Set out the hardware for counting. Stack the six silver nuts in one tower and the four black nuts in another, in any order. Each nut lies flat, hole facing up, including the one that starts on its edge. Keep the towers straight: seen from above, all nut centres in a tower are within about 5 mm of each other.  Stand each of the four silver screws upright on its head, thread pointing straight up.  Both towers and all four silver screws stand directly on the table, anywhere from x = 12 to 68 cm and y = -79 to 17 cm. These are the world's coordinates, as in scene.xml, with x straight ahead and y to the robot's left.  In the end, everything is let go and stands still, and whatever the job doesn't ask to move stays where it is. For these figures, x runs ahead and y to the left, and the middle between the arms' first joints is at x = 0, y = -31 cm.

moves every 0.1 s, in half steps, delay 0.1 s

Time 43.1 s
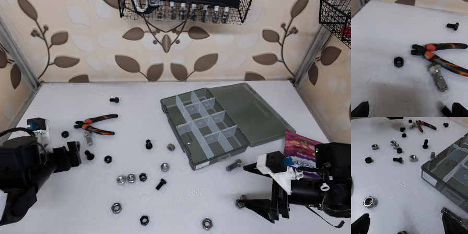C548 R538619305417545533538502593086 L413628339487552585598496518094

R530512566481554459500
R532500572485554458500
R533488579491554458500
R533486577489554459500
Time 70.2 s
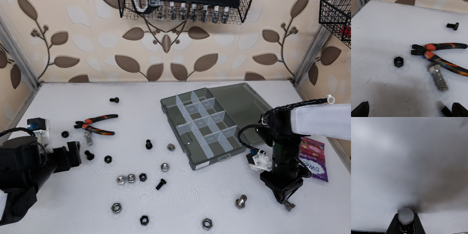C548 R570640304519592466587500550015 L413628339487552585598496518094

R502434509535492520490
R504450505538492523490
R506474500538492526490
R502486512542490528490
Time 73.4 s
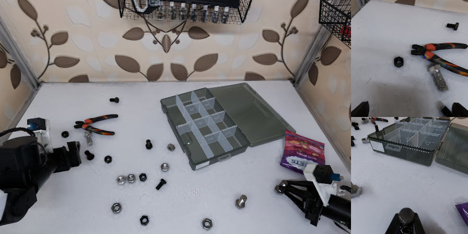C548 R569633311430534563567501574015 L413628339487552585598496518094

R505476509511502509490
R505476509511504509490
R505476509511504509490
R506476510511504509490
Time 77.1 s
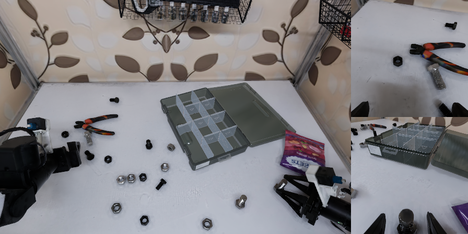C548 R570633313430527566568500573049 L414626338488552584599496517094

R502468499 L538480455482498500500
R504450502496504495500 L535504442474496501477
R505438506491508492500 L534520432469492500477
R506438508489510491500 L535516433472492500488
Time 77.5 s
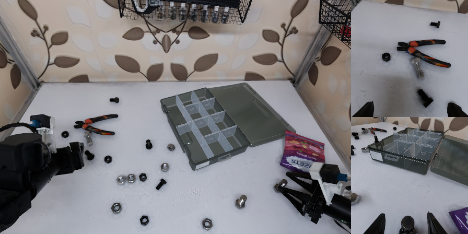C548 R570627313431527567569498572049 L423621332492557582599495513078

R506458508481516490500 L535506433474492501500
R508484509470524489500 L531508432473490502500
R509498511466526487500 L528508434474490504500
R514504514466530484500 L528508431474490504500
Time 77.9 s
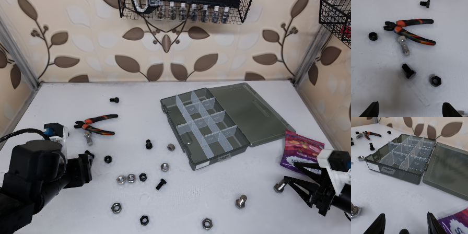C548 R569617314436531570573497568049 L432621322495566575599495510072

R524508519466536482500 L527508427474488504500
R525512518468534480500 L522504434477488504500
R530510519469538479500 L524502432475486505500
R534508521469540479500 L523502431477486507500
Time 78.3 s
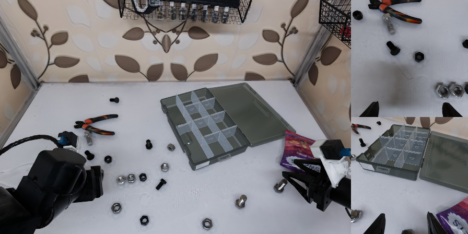C548 R569616315445543572580502560049 L441622313498574567600495509072

R535502523473538478500 L521504435478488508500
R539494525473540478500 L517510430477488509500
R543486526474542475500 L517510428475486511500
R543482526476540475500 L515506435478488511500
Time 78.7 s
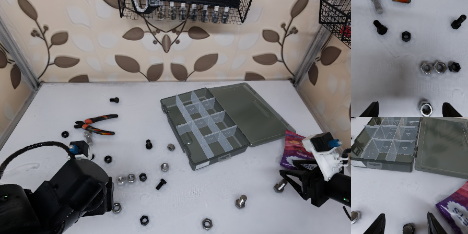C548 R569617316456556570586506550049 L450621303499581559600495508072

R543482526476542475500 L518504435478488511500
R545482525476544475500 L517506433477488509500
R543480523479540476500 L517506436478490511500
R548476525479542478500 L518506432477492509500
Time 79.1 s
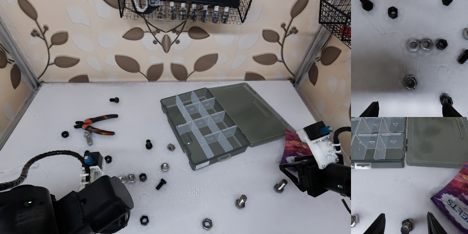C548 R570616318468568566592507538049 L459621294499586551600496509072

R548476525476544478500 L521506429475492511500
R543476523480540480500 L518506432477492509500
R542474522482540479500 L520506431475492511500
R544474521480542480500 L520508428475494511500
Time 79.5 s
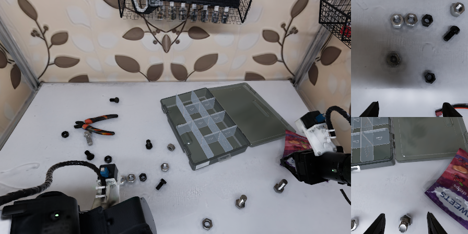C548 R571615320479578559597507524049 L468621285501590543600495508072

R541472523482538479500 L517508433476494512500
R541468523483538480500 L517512436476494512500
R541470520484536482500 L511514441478494514500
R538470517487534482500 L509514445480496514500
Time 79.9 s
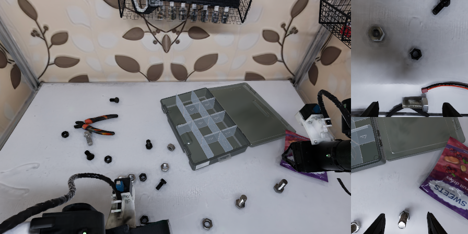C548 R573614322489586550599507510049 L476622275502594533599494509072

R534472516493526482500 L495512460485496513500
R530474514496522483500 L488516471489496515500
R529474515497520484500 L483520477492496515500
R528472518500518484500 L488524479492498515500
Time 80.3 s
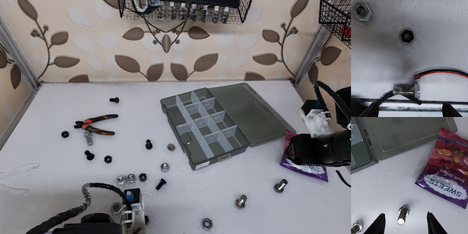C548 R574613323494590543600506500049 L480624270503596527599495509072

R528472521500516484500 L490522482493498514500
R527472519503514485500 L488520486495498512500
R525472521503512485500 L485520489496498511500
R525472518504512483500 L482520491496498511500
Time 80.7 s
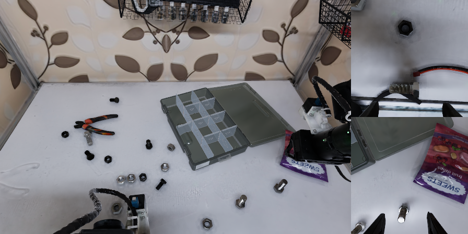C548 R575612323496592539600506494049 L482627268502597524599496509072

R524472519504510483500 L479522494498498513500
R524474519506510482500 L474524494497498515500
R524474519507508484500 L469522495499498517500
R524474519507506484500 L465520493499498517500
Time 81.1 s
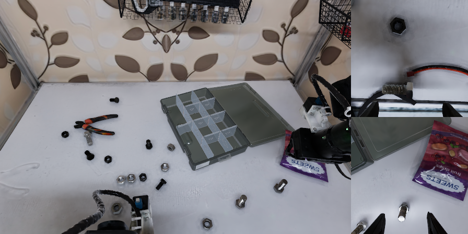C548 R575612323497593537599506492049 L484628268504597524599494510072

R522474520510506484500 L462518493499498517500
R522474520510506484500 L462516493497498518500
R522474520510504484500 L462516493497500518500
R522474520510504484500 L464514494497500518500
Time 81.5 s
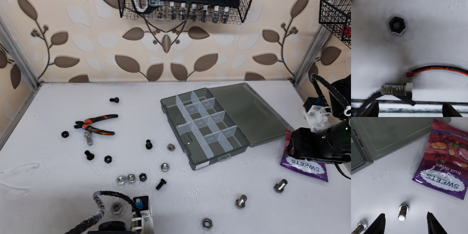C548 R575612323498593536599506491049 L484628268504597524599493510072

R522474520510504484500 L464514494499500517500
R522474520510504484500 L464514494499500517500
R522474520510504484500 L464514494500500518500
R522474520510504484500 L461514494498500520500
R520478517508504485500 L461514494498500520500
R516484513505502488500 L461514494498500520500
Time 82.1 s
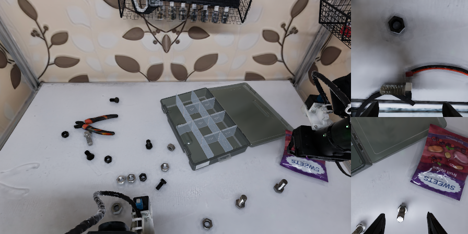C548 R576610324500593538599504490049 L484628268504597524599493510072

R512490508505502490500 L461514494498500520500
R509494508505502493500 L461514494498500520500
R508494506503502495500 L464514494499500517500
R506494508 L469510495499498514500
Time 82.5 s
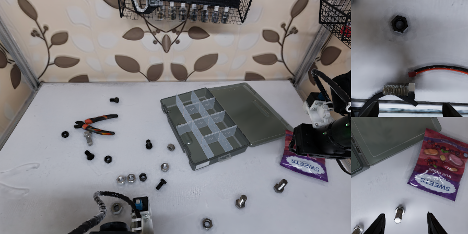C548 R577610325503592539599501490049 L483629268502597523599496510072

R505494506 L479506497501498510500
R505494506 L487502500501498507500
R505494506 L490502501
R505494506 L490500501
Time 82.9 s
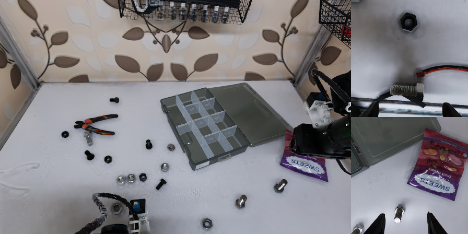C548 R577610325503592539599501490049 L481630267498597523600499510072

R505494506 L491498502
R505494506 L491498502
R504496507 L491498502
R502496506 L491498502
